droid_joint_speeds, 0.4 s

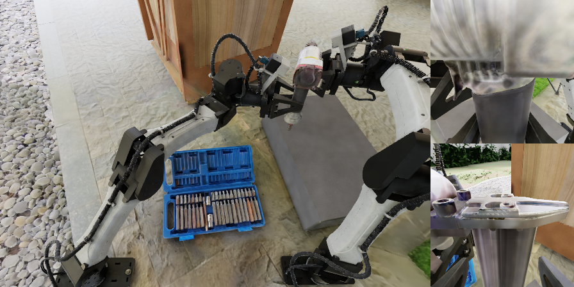R joints -14 118 122 -66 -80 -59, 458 -252 348, 32 94 -16, 94 -33 -4, 76. L joints -42 143 128 32 62 -18, 364 -222 329, -27 -95 14, -96 28 5, 45. Camera -6 7 684, 55 -4 -84, -1 -100 4

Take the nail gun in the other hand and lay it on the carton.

[0.00, -0.06, -0.11, 0.15, 0.00, 0.10, 1.00, 0.00, -0.01, 0.00, 0.00, 0.00, 0.00, 1.00]
